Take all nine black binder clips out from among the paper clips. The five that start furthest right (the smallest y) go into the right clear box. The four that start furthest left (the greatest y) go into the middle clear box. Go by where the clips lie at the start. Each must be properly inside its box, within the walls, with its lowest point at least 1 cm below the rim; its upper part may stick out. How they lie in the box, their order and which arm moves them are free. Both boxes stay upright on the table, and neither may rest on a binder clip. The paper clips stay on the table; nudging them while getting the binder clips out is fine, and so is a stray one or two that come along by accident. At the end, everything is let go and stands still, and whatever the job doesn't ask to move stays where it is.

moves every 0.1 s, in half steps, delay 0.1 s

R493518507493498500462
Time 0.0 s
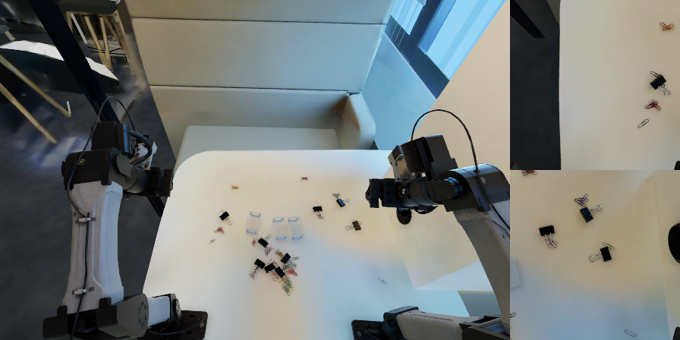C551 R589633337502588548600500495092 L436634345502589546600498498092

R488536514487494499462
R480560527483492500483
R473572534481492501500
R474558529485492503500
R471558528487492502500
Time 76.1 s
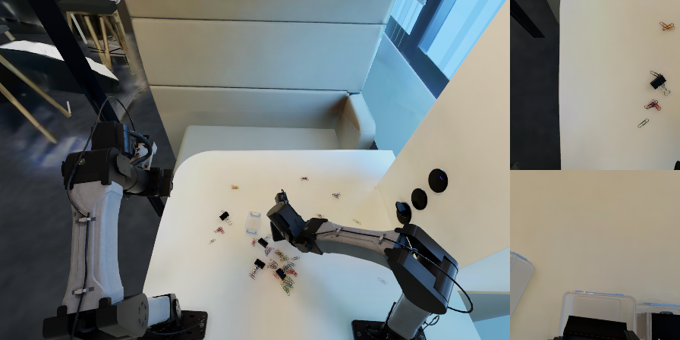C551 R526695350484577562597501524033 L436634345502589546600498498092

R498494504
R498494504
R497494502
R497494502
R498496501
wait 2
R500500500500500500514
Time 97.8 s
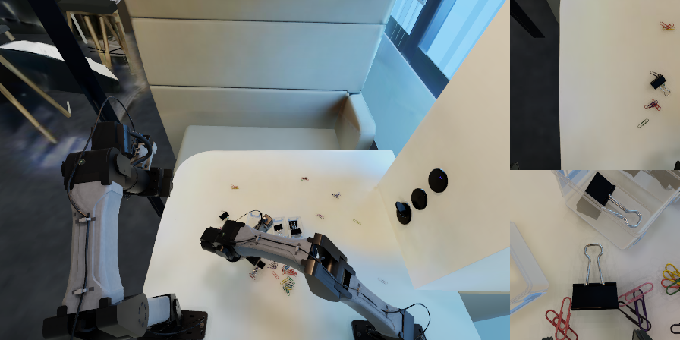C551 R507701332537581545576501435045 L436634345502589546600498498092

R506506505
R505504507
R505504507
R505504507
R506512508
R507520510
R510522507
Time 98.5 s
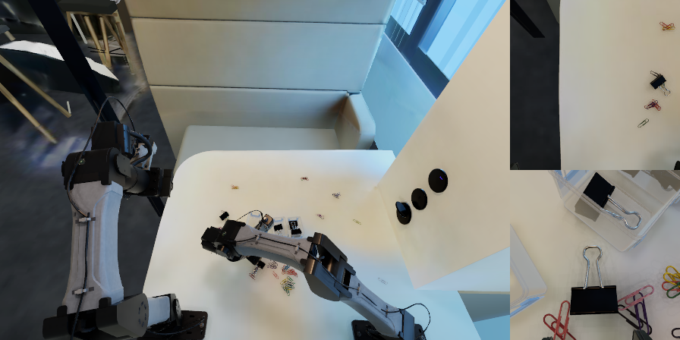C551 R508703333537581545575502434045 L436634345502589546600498498092

R511520505
R509518506
R507516507
R507516507
R508512504
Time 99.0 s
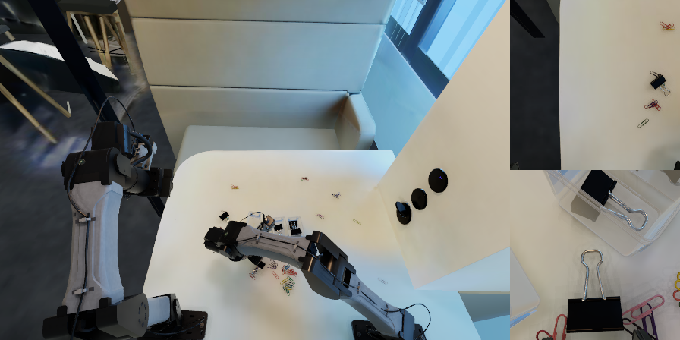C551 R509706334537582544575502433045 L436634345502589546600498498092

R506508501
R503504500
hold
hold
hold
hold
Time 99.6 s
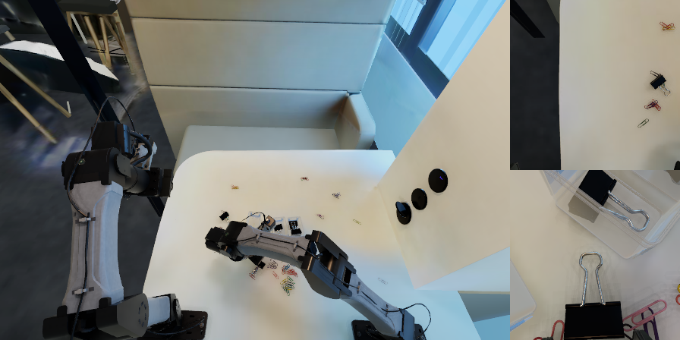C551 R509707334538581544575501434045 L436634345502589546600498498092

hold
hold
hold
hold
R501502502500502500481
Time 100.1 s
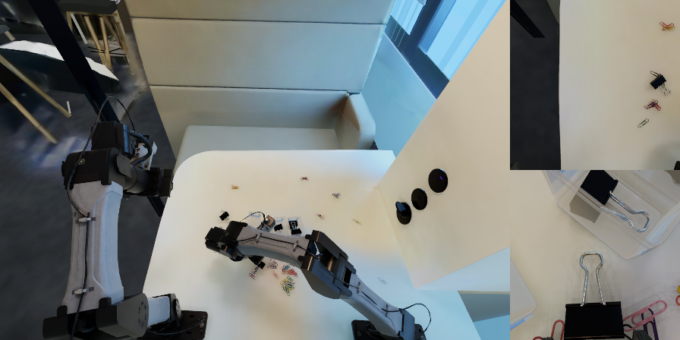C551 R509707334538581544575501434045 L436634345502589546600498498092

R501502502500502500481
R500500503500502500492
R498500501500500500495
R497500500500500500495
R499500498498500501495
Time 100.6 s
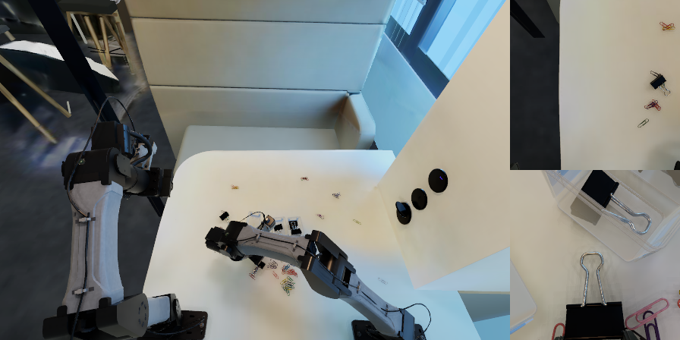C551 R510707335538581545575501434032 L436634345502589546600498498092

R499500498498500501505
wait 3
R489474495
R479446491
R481426494496492508500
R485420496492484516500
R499414496483470517500
R508392501479462522500
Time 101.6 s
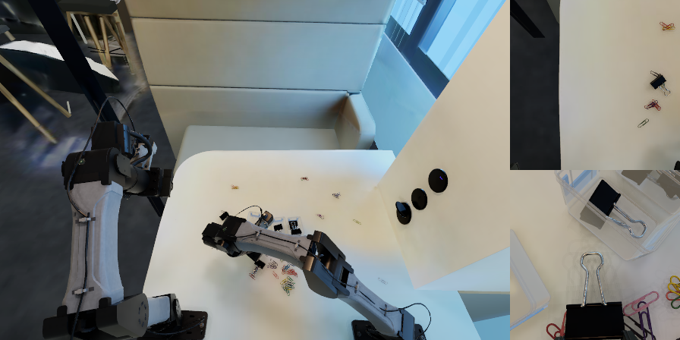C551 R508700334535584542579498438032 L436634345502589546600498498092

R522384507476458522500
R528392505474454519500
R536410502470450514500
R537422500469448512500
R541430503468446513500
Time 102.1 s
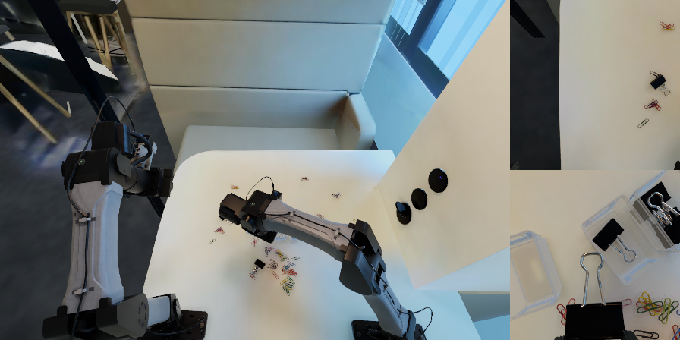C551 R514682339516593533591499458032 L436634345502589546600498498092

R547432504468446513500
R551456503467446512500
R550478504468446510500
R530488494477458509500
R516504484479462508500
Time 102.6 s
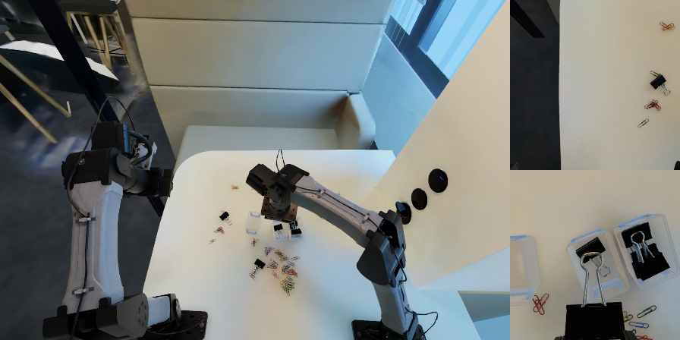C551 R525677345505598517598498482032 L436634345502589546600498498092

R505510479481466508500
R503516476483468507500
R504516485486474508500
R502508486489480505500
R498508487489482505500
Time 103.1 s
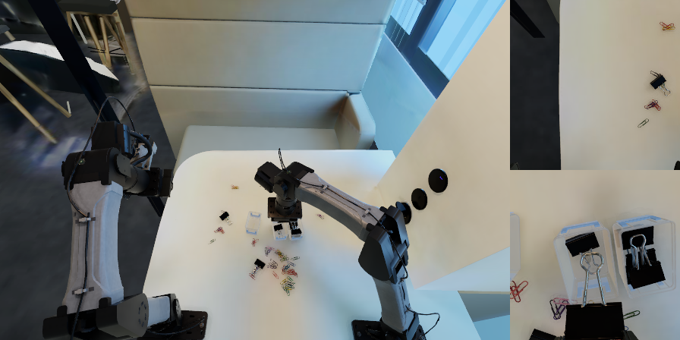C551 R526681344502600508600498497032 L436634345502589546600498498092

R498512487489484505500
R498516487488486504500
R498522487487486502500
R498524487487486502500
R496518488490488503500
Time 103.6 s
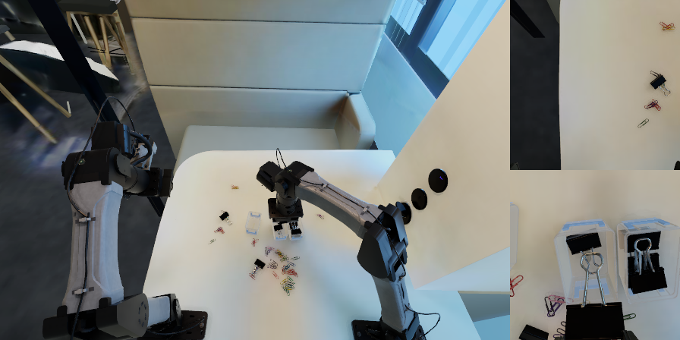C551 R527684344501600503600499506032 L436634345502589546600498498092

R496508488492492503500
R496502488495494503500
R496500488495496503500
R497500490
R497500490
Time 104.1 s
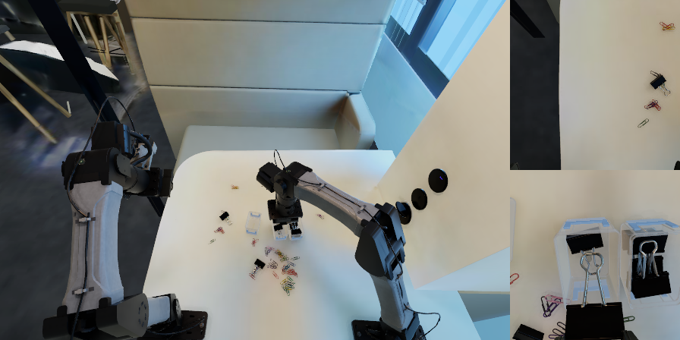C551 R526685344501600501600499509032 L436634345502589546600498498092

R499500491
R500500493
R503500493
R502500496
R500496497
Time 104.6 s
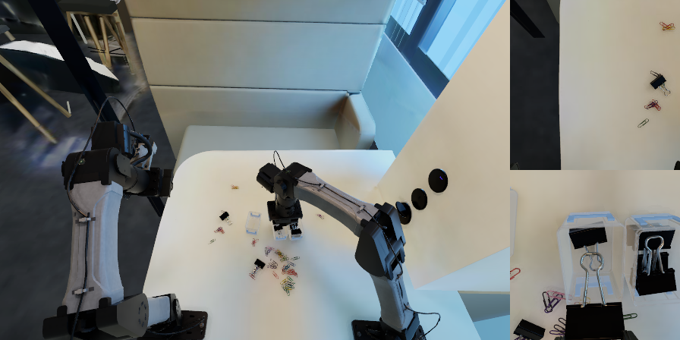C551 R526686343500600499600500510032 L436634345502589546600498498092

R500494500
R500494500
R500494500
R498494501
R498494501
R498494501
R498494501
R498494501
R498494501
R498494501
R500494500
R498494501
R500494500
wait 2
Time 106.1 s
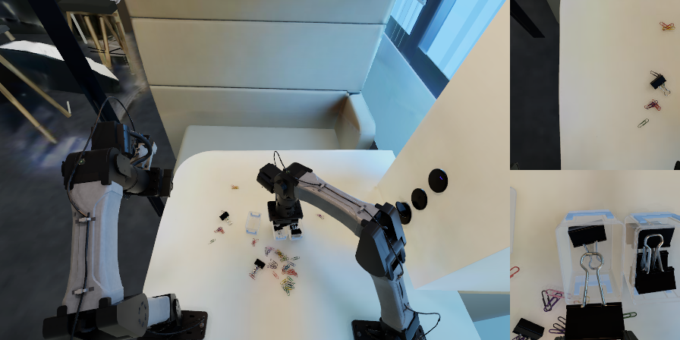C551 R526685343500600499600501510032 L436634345502589546600498498092

hold
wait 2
R500518497
R504530495
R507532493
R505530494
